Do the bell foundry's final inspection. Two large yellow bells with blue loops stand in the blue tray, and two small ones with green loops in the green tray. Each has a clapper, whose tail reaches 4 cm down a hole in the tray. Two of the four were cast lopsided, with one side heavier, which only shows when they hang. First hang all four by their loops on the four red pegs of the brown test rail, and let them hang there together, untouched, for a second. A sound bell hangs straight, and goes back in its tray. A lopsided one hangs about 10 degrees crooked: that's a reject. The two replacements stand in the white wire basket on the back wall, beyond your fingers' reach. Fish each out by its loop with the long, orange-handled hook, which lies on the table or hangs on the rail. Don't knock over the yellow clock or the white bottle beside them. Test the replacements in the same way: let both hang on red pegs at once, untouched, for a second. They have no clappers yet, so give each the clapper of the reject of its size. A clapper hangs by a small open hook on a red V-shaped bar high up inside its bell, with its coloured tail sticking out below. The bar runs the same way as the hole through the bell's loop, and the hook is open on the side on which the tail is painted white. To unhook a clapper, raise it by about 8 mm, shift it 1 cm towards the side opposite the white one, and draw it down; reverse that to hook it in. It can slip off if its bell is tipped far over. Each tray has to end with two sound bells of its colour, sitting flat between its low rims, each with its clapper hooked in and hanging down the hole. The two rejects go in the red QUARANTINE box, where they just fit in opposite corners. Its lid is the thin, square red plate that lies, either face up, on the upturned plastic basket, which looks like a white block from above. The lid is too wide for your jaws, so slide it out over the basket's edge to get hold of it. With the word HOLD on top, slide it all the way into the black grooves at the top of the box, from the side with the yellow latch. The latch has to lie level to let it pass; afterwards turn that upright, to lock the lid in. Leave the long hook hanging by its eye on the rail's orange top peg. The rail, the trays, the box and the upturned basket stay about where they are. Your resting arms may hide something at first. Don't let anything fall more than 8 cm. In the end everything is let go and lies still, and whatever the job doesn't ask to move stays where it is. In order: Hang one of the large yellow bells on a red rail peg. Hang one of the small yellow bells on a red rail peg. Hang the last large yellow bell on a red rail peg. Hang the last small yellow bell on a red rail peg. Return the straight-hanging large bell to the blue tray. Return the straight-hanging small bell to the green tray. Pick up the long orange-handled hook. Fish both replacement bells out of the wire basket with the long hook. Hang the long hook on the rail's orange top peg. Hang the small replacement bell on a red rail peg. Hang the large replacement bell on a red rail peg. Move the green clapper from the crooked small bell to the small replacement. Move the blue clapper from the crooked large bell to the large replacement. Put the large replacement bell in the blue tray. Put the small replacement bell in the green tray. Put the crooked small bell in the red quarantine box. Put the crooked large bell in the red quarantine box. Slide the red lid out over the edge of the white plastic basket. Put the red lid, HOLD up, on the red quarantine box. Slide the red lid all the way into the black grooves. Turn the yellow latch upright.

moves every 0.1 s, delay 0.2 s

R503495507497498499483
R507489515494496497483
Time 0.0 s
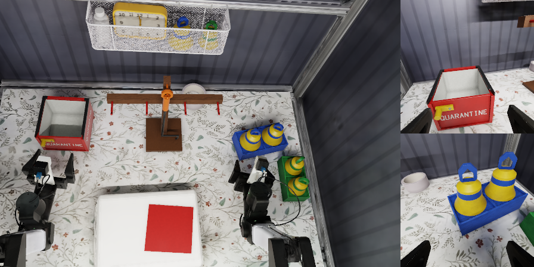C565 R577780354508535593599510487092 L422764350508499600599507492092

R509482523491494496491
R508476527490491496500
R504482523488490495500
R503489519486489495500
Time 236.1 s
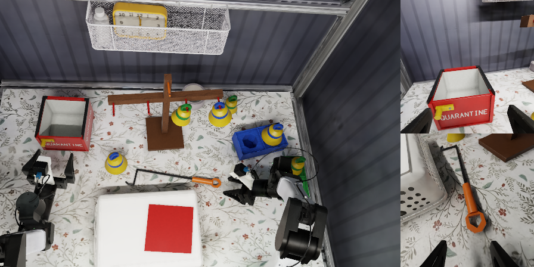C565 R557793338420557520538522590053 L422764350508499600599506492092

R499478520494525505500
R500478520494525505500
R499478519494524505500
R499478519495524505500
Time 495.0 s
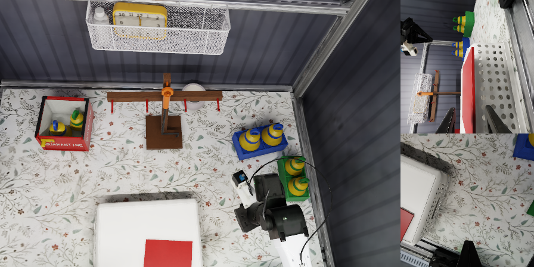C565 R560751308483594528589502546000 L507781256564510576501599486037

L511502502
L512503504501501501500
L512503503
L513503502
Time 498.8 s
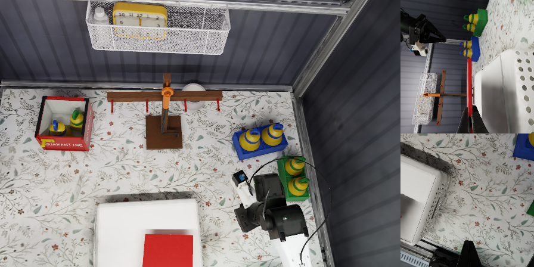C565 R560751308483594528589502546000 L512765263563508578505599486004

L502501499501501504497
L502498499
L503495500
L502493500
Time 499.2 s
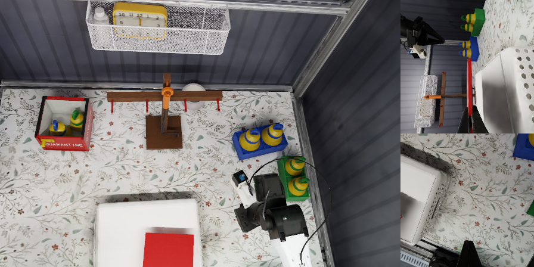C565 R560751308483594528589502546000 L512767263563511577498599487004

L502493500
L501495500
L500498501
hold
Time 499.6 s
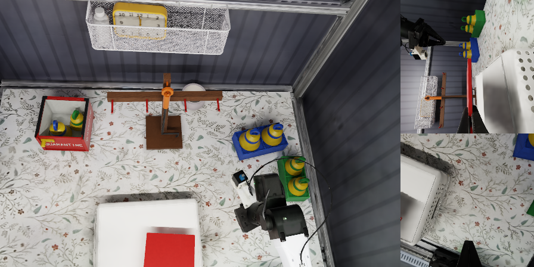C565 R560751308483594528589502546000 L513766263564510576500599486004

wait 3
L499494506497498495497
L499487512494496490497
L499480518491493484497
L500475521488492480497
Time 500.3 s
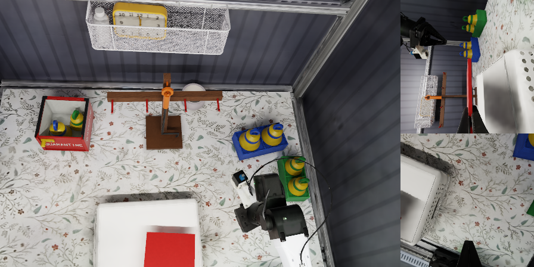C565 R560751308483594528589502546000 L513764264562510578503599485004

L501473522487492478497
L499473523486492477497
L497475523486493476497
L496478524487493476497
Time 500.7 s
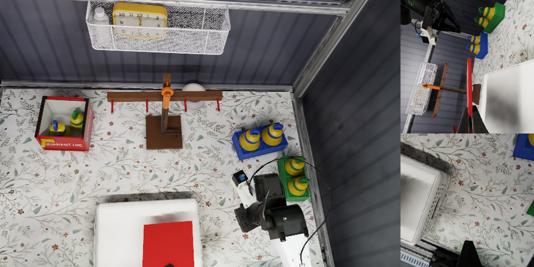C565 R560751308483594528589502546000 L512755272556505583525594477004

L495480524487493476497
L495480524487493476497
L494478524488493475497
L493478524488494475497
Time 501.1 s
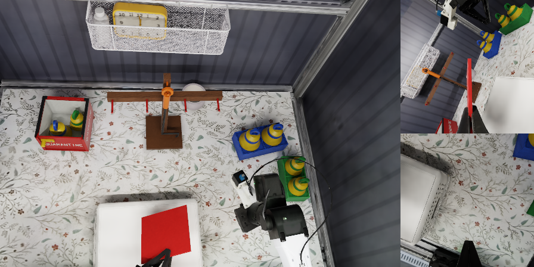C565 R560751308483594528589502546000 L509748281548502588549582471004

L491481524489494475497
L490482524489494475497
L489484524490494475497
L488484524491494474497
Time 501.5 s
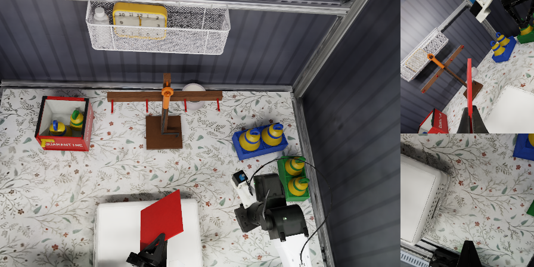C565 R560751308483594528589502546000 L504741290539499592570565470004

L487485524491494474497
L486485524492494473497
L485486523492494473497
L484488523493494473497
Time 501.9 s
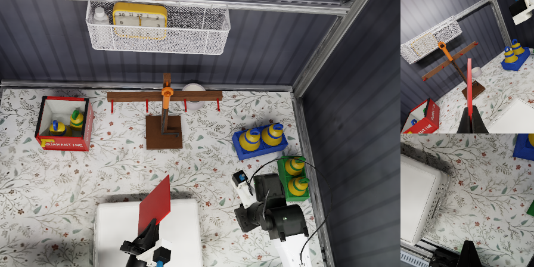C565 R560751308483594528589502546000 L498736298530497596587543475004

L483490523494494473497
L483491523495494472497
L482492523495494472497
L481492523496495471497
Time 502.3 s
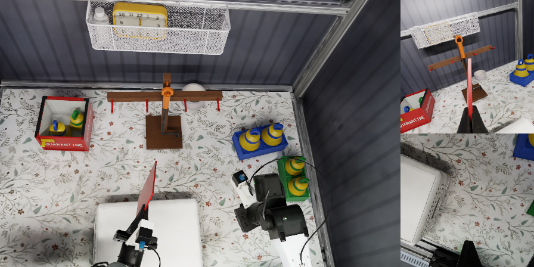C565 R560751308483594528589502546000 L490733306518495598597519483004

L479493522497495471497
L479495522497494471497
L479500521498494471497
L478503521498494472497
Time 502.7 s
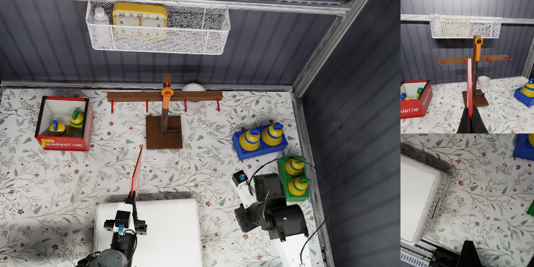C565 R560751308483594528589502546000 L482731314507494600599492493004

L476505521499494472497
L475508520499494472497
L474512519500494472497
L473516517500494472497
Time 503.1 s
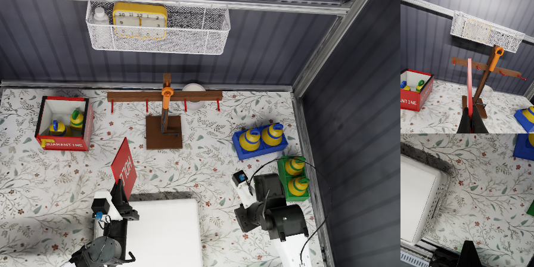C565 R560751308483594528589502546000 L472731321494494600594466503004

L472520516501494473497
L471522516501494473497
L470524515502493473497
L470526515502493473497
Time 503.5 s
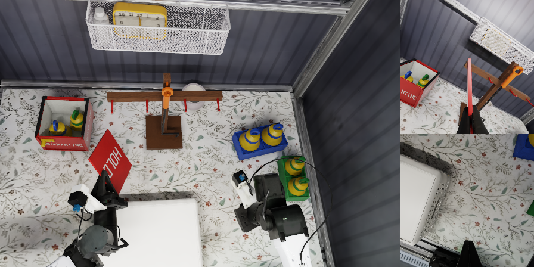C565 R560751308483594528589502546000 L461734327482494598581443512004

L470529513503493474497
L469531512503493474497
L468532510504493474497
L467531509505492474497
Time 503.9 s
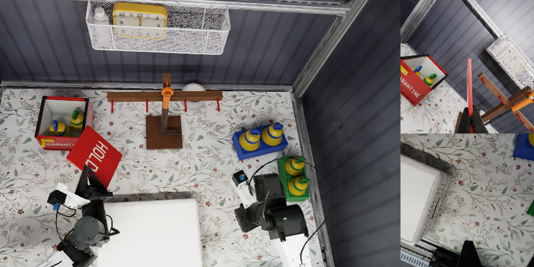C565 R560751308483594528589502546000 L448740331469496595563424517004

L479524506504495481497
L478525504504495481497
L475526503505495480497
L478524502504495484497
